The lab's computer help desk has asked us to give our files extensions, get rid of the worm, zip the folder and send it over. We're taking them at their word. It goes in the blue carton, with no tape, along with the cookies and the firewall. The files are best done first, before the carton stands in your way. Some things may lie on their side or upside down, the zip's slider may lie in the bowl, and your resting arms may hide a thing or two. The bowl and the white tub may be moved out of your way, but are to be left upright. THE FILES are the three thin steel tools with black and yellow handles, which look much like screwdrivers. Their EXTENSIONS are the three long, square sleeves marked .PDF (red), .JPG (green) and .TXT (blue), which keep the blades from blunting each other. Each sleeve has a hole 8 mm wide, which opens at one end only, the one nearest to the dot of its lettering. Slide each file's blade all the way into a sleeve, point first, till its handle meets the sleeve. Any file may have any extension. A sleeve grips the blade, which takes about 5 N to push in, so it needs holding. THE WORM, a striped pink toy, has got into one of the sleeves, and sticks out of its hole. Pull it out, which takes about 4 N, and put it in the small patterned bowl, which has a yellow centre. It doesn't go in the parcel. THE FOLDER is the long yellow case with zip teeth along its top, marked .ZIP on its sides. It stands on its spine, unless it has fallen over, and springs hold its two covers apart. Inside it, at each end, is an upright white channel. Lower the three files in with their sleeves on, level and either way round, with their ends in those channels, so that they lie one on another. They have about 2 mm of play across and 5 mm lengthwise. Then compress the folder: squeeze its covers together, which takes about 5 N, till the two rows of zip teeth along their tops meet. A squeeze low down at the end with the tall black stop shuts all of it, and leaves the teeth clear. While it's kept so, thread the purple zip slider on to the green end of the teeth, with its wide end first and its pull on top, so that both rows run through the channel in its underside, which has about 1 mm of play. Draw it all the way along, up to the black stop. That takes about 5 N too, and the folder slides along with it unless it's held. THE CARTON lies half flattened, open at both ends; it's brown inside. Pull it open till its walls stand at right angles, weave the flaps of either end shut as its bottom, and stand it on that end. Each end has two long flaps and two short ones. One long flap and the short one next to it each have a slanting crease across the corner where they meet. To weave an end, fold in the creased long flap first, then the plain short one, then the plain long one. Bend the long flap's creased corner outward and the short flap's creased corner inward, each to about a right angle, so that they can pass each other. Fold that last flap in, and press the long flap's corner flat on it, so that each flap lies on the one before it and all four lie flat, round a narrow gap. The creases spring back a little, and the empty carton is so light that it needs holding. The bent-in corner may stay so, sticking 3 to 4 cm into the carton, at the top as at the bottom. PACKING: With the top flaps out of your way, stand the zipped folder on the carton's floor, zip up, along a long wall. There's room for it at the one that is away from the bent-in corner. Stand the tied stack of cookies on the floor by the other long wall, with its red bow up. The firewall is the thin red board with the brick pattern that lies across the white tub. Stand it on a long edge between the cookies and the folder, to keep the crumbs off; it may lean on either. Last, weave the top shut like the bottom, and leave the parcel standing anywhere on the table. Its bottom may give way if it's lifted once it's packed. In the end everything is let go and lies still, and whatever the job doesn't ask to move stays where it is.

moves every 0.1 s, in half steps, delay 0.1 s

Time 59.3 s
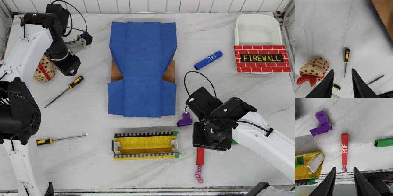C566 R539699298502600496599498488042 L428696363498600504573504432042

L507506487493504499500
L506506490493502499500
L504506491493502499500
L503506489493502499500
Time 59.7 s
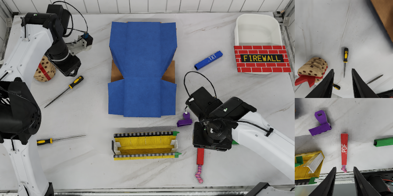C566 R539699298502600496599497488042 L428696363498600503573503431042

L504506491493502499500
L503506489493502499500
L503506489493502499500
L503506489493502499500
L503506489493502499500
L503506489493502499500
L504506491495502498500
L503504494
L503502496
